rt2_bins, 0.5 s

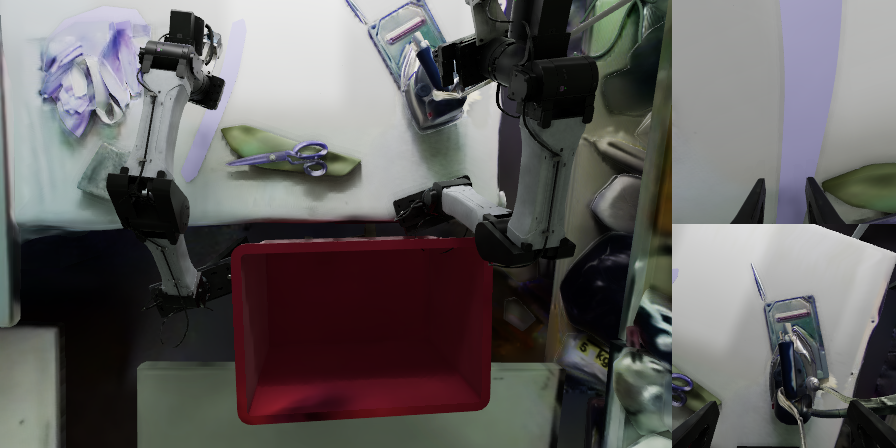R 276 -353 321, 48 1 -88, 1 -100 0, 95. L 407 117 53, -2 1 -100, -64 -77 1, 31. Camera 149 -20 1017, -12 -4 -99, -34 -94 8

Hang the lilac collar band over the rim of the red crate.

0 128 128 128 128 128 128 0 128 127 114 128 128 128 174
